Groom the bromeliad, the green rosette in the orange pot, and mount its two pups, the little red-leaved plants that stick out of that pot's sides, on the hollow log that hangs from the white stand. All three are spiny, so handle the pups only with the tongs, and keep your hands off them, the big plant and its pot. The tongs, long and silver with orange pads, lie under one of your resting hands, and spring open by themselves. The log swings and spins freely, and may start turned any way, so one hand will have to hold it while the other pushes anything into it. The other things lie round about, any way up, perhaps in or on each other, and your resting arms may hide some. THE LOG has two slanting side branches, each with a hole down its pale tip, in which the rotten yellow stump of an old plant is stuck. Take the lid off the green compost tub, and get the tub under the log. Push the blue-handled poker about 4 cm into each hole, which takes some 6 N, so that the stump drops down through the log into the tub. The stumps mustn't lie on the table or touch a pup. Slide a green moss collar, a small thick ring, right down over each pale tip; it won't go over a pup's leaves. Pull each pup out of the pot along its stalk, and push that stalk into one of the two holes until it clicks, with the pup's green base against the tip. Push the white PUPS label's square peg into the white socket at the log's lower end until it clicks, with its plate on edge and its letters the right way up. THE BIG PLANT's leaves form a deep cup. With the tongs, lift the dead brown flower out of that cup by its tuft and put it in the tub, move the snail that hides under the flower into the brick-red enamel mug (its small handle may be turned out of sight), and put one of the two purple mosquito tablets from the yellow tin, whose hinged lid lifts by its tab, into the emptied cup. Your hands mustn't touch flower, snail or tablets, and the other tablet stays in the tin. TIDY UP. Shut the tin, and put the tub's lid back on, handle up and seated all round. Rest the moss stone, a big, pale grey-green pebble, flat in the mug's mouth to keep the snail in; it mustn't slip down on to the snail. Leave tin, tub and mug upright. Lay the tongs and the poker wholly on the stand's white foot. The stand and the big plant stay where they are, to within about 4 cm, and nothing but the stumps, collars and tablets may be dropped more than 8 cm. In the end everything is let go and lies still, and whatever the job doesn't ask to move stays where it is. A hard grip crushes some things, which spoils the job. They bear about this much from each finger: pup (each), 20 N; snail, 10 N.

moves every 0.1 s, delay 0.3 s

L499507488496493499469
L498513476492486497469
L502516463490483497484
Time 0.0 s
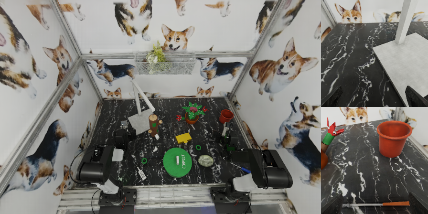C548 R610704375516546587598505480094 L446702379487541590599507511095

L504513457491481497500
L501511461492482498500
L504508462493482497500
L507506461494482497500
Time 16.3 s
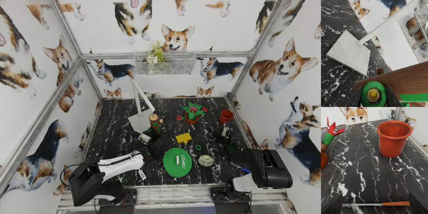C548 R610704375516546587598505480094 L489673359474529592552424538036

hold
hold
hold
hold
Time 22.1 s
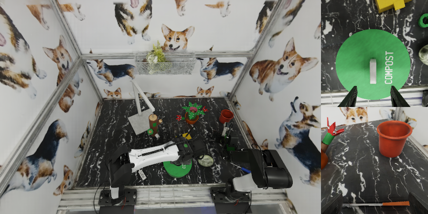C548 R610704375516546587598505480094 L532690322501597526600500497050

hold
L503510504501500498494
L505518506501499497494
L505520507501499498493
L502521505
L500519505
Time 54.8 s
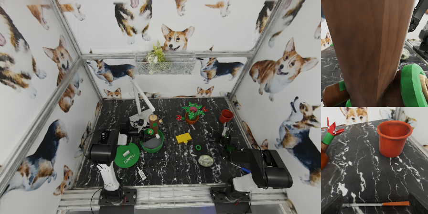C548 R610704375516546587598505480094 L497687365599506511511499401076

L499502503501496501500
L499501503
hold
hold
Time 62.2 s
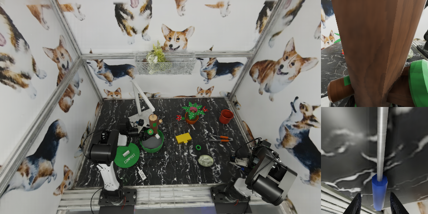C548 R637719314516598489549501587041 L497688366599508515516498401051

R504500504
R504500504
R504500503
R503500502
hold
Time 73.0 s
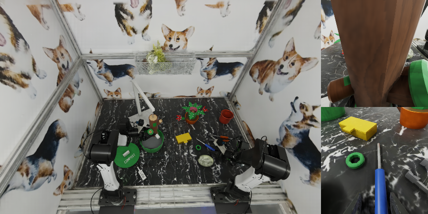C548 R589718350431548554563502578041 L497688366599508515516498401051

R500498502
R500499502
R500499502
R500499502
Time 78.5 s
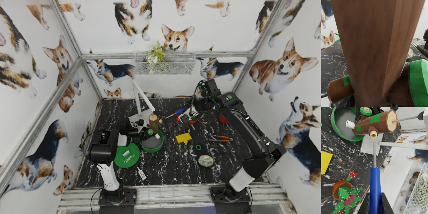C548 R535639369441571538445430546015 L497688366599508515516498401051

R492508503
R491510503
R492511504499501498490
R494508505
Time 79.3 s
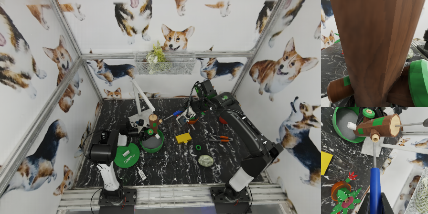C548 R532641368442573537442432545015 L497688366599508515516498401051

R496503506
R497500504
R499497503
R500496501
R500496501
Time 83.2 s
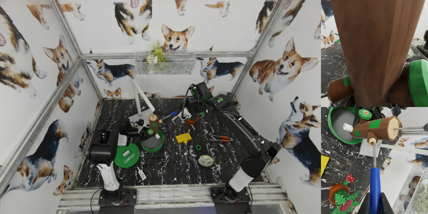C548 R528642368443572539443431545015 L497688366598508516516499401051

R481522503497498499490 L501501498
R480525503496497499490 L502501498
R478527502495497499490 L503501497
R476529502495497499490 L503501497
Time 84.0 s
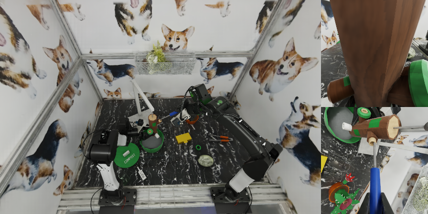C548 R527642367444571543445429544015 L496688367598508517517500401051

R474532503494495499490 L502501497
R474532503493495499490 L502501497
R475532503493495499490 L502501498
R475531503493495499490 L502501498
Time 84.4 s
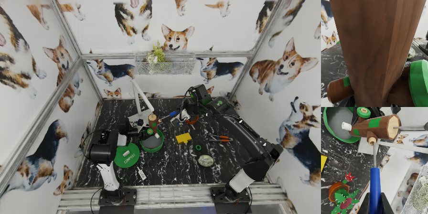C548 R527642367445571544445429544015 L496688367598508517517500401051

R475532503493495499490 L502501498
R475532503493495499490 L502501498
R475532502493495499490 L502501498
R475532503493495499490 L501501498
R475532503493495499490
R475532502493495499490
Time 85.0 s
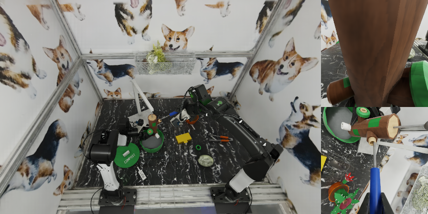C548 R527642367445570544445429544015 L496688367598508517517499401051

R477526502494495500490 L497501502
R492510503 L492501506503497501490
R504498502 L492501507504496501490
R507496501 L492501507504496501490
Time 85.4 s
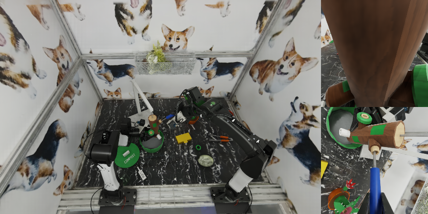C548 R521649367444573538442432545015 L499688364599507512512495401050

R506496500 L493501506504496501490
R506496500 L493501506503497501490
R506496500 L495501505502497501490
R506497500 L497501504
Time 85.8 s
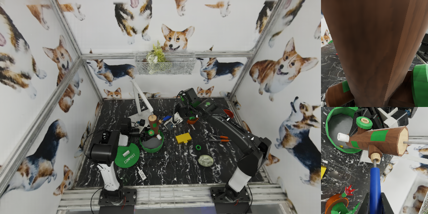C548 R518651367442573536442432545015 L499688364599507512512495401050

R506497499 L499501503
R505497499 L500500502
R505497499 L500500502
R504498499 L500501502
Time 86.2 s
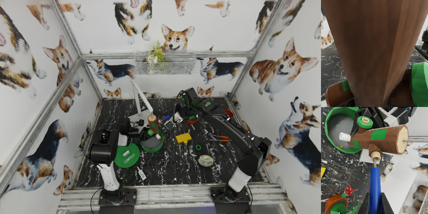C548 R518651368442573536442432545015 L498688365599507514514498401050

R503499499
R502500499
hold
hold
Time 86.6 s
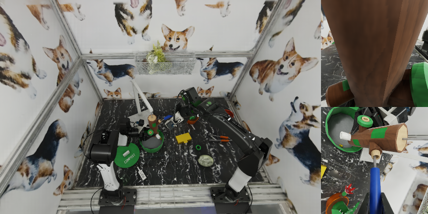C548 R519650368443573537442432545015 L498688365599507514514498401050

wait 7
R509496496499499499490
R518490493498498498490
R524485493498498498490
R527483494498497499490
R525485493497497499490
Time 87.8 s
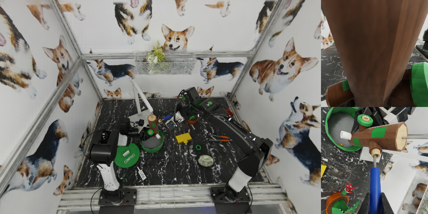C548 R521649368443573537442432545015 L497688366599507514515499401050

R522488493496496499490
R517485499498499501490 L499496505501493499490
R512478506502502504490 L497491511503485499490
R503484507504504506490 L496493509501480498490
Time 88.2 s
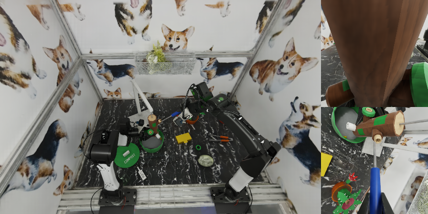C548 R531643368446575538441434546015 L497688366599507515515500401050

R495491505504505506490 L496494506499477498490
R490497500503506506490 L495494505499475497490
R488500501503508505490 L494494506499474497490
R485500500503508506490 L493494507500473497490
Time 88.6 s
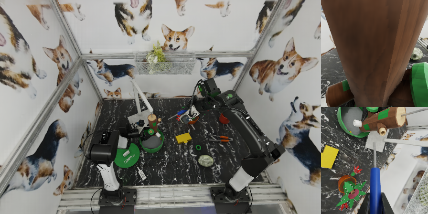C548 R538639367448576539442435549015 L497688368596508527527502404050

R484500501504509506490 L491495508501472497490
R485500502504509506490 L490495509501471498490
R485499502504509506490 L489495509502470498490
R485499502504510507490 L487496509502470498490
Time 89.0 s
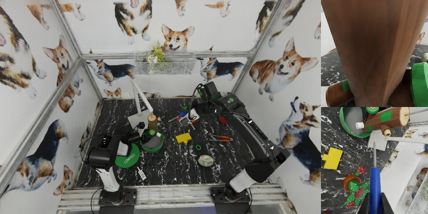C548 R538641364451577541444436553015 L497688367588508547547499412050

R485499501504510507490 L486496509502469498490
R485499501505510507490 L485496508502469498490
R485498502505510507490 L483497507502468498490
R485499502505510507490 L482497506502468498490
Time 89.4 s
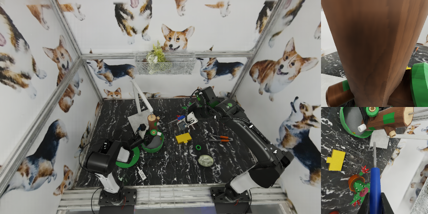C548 R538643360455577545448436557015 L496688367575509565566499425050

R484499502504510507490 L481498505503468499490
R484500501504510508490 L481499504502469499490
R484499501504510508490 L480500502502469500490
R485500500504510508490 L480501501502469500490
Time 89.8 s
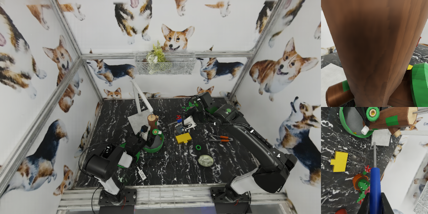C548 R537645357459577549453436561015 L496688368557510581582498443050

R485498500505511508490 L480501500502469501490
R485499500505511508490 L481501500502470501490
R484499500504511508490 L482502500502470501490
R484500501504511508490 L483502500501470501490
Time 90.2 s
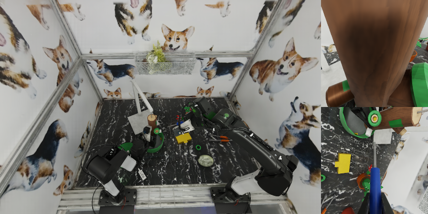C548 R536647354462577552457436564015 L495688368536510593593498463050

R484500500504511508490 L484502499502470501490
R485501499504511508490 L486502498501472501490
R486500499504511508490 L489502498502473501490
R483501500504509508490 L492501498502478501490
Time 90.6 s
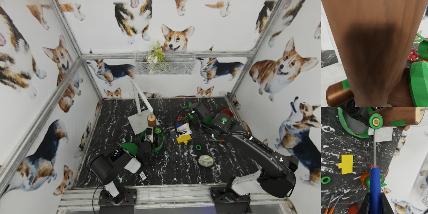C548 R535649351467577555463436567015 L494688368514510598599500486050

R480502501504507508490 L495500498502483501490
R479503502504505508490 L497499498502488501490
R479501503503503508490 L499499498502491501490
R479502506503502507490 L500499498502493501490
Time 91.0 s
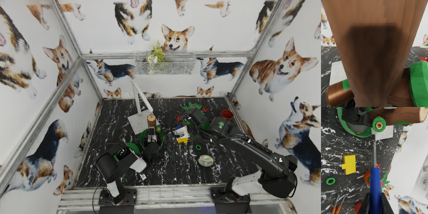C548 R534651348471576558468435569015 L493688368494510599600499506050

R478502508503502507490 L500499498503495501490
R476504509503501506490 L499499498503496501490
R476507509502501506490 L500499498503496501490
R477507508502501506490 L499499498502496501490
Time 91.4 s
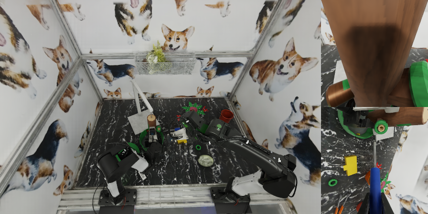C548 R533652347472576559470435569015 L493688368488510599599500512050

R479506508502501506490 L499499498502496501490
R480504507502501506490 L499499498502497501490
R480503507502501506490 L500499498
R480504507502501505490
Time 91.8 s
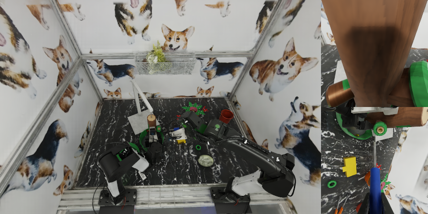C548 R532653348472575559470434569015 L493688368487509599599500513050

R480504507502501505490
R483503506502500505490
R488499506502500505490
R492495504502500505490
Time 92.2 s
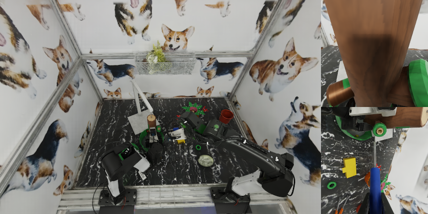C548 R530653348472575560471434569015 L493688367484508598599501516050

R494494503502500504490
R497497502
hold
hold
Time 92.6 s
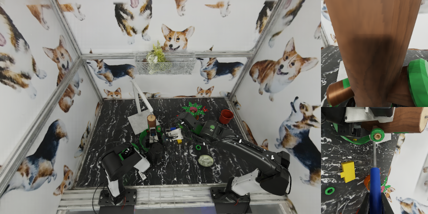C548 R527654349469573561473432569015 L493688367484507598599501516050

hold
hold
hold
hold
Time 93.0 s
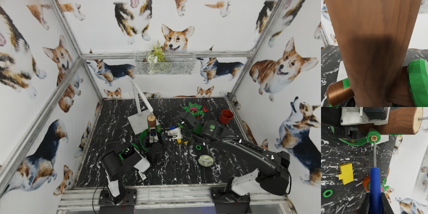C548 R526653349468572561475431568015 L493688367484507598599501516050

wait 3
R501503497495502501490
R502505496490504502490
R502505497486507504490
R500502500485508505490
R500499502486509506490
R500499501486509506490
R500498502488509505490
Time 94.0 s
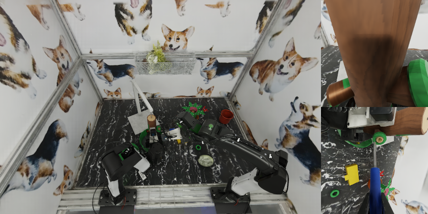C548 R526656348469577556477437574015 L493688367484507598599501516050

R500498503489508505490
R499498505493506504490
R499498505495505503490
R498497503497503502490
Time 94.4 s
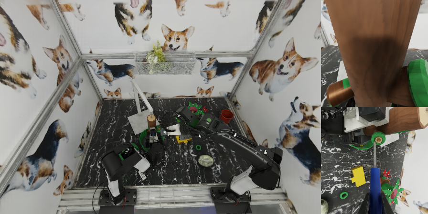C548 R526656350469582549486445583015 L493688367484507598599501516050

R499496502498502502490
R500496502
R501496502
R501495502
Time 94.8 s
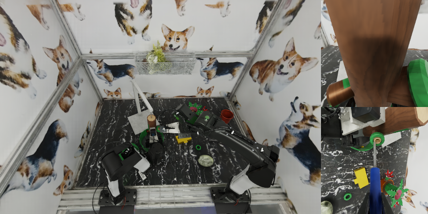C548 R525656351469583546491449585015 L493688367484507598599501516050

R501495502
R501496502
R501498501
hold
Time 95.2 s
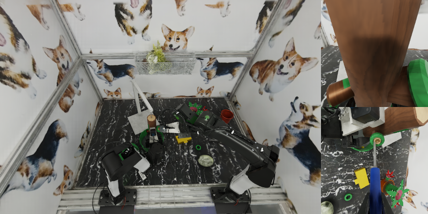C548 R525656351469583546491449586015 L493688367484507598599501516050

hold
hold
hold
hold
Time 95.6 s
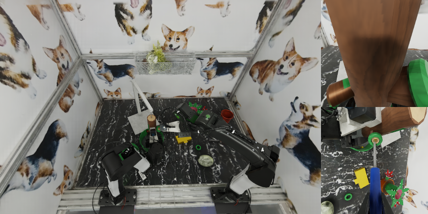C548 R525655351469583546492450586015 L493688367484507598599501516050

R498501502
R497503503
R497504504
R497505504501500499490
R497504504
R497502503
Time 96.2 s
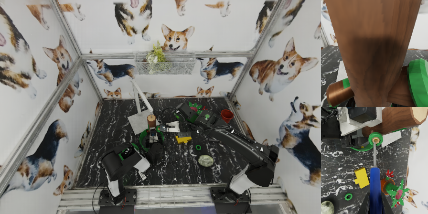C548 R525656352469584546492450586015 L493688367484507598599501516050

R497501503
R498500502
R498500502
R497500502
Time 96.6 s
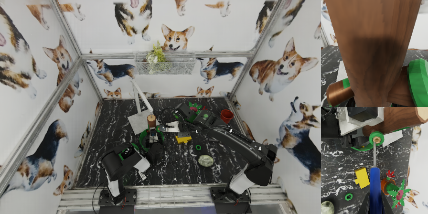C548 R525657352470584545492451587015 L493688367484507598599501516050

R498500502
hold
hold
R500502500
R501503500
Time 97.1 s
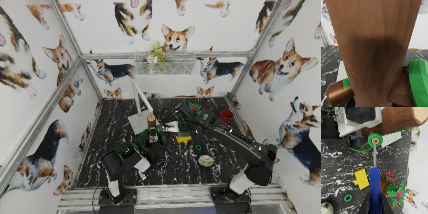C548 R524656353469583546493450586015 L493688367484507598599501516050

R501503500
R502503499
R501501499
hold
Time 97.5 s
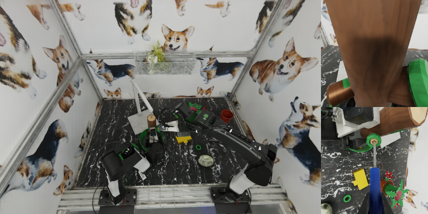C548 R524656353469583546493449586015 L493688367484507598599501516050

hold
hold
R502497498
R503495497
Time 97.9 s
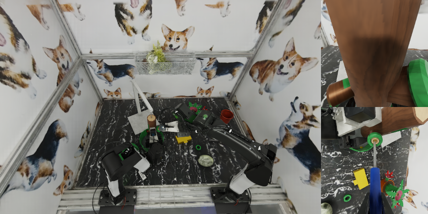C548 R524657353470583546492449586015 L493688367484507598599501516050

R501494498
R499493498
R499493499
R499494499
R499495498
R499496498
R499496498
R499496498
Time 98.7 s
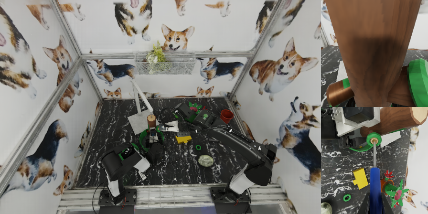C548 R524656353470583546492449586015 L493688367484507598599501516050

R499496498
R499498498
hold
hold
hold
